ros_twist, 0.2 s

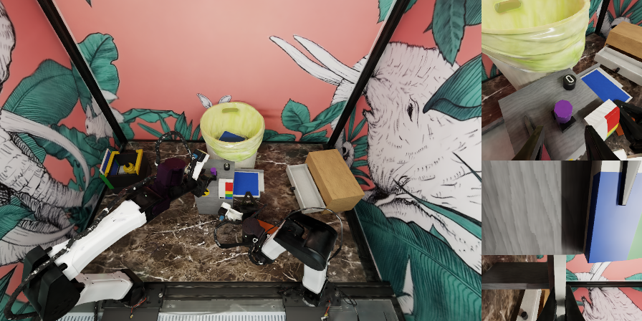R 322 -90 145, 100 0 0, 0 1 100, 7. L 336 64 267, 71 -53 -47, -60 -80 0, 42. Camera -122 -35 904, 63 -3 -77, -1 -100 3

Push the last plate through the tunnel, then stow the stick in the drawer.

right_twist: {linear: {x: 0.000, y: 0.002, z: 0.002}, angular: {x: 0.05, y: -0.01, z: -0.03}}
right_gripper: {position: 0.044}
left_twist: {linear: {x: 0.023, y: -0.016, z: -0.009}, angular: {x: -0.03, y: 0.00, z: -0.03}}
left_gripper: {position: 0.042}
